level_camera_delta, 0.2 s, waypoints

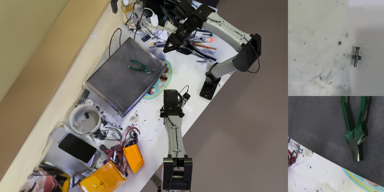R 101 960 529, -63 68 -37, 28 65 71, 42. L 142 1107 257, 22 95 24, 74 0 -67, 30. Camera 1198, -1 96 30, 100 1 0

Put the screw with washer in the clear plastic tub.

R500500500500500500501 L512508498499505499501
